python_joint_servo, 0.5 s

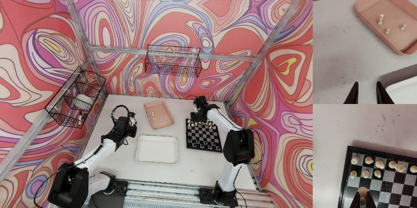R joints 14 112 91 -48 4 5, 445 -209 114, 36 3 -93, 12 -99 2, 9. L joints -14 69 36 -8 0 1, 336 218 134, 73 -19 -66, -25 -97 0, 22. Camera -93 53 882, 65 3 -76, 7 -100 3
right.servo_j([0.241, 1.959, 1.596, -0.843, 0.064, 0.089])
right.gripper.move(0.009)
left.servo_j([-0.247, 1.203, 0.632, -0.141, 0.005, 0.010])
left.gripper.move(0.022)

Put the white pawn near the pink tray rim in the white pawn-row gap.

right.servo_j([0.123, 1.906, 1.509, -0.787, 0.017, 0.018])
right.gripper.move(0.005)
left.gripper.move(0.023)
